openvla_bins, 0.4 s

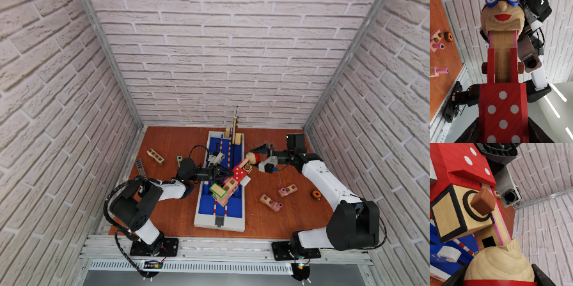R 169 65 766, -93 3 35, -15 -94 -32, 59. L 69 139 724, 99 4 -13, -8 -58 -81, 46. Camera 890, 1 -63 -78

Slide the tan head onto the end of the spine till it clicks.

128 128 128 128 128 128 51 128 128 128 128 129 127 0
